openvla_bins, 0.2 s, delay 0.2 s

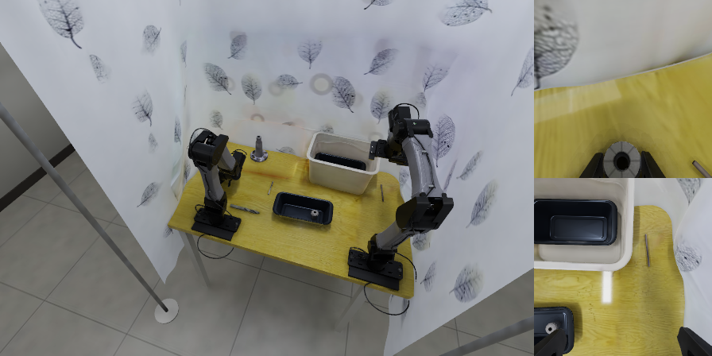R 442 -69 1008, 13 29 95, 96 21 -20, 92. L -270 -17 1346, -68 1 73, 59 -58 56, 32. Camera 998, 0 -68 -73

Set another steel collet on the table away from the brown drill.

128 128 128 128 128 128 255 130 128 125 118 134 128 0
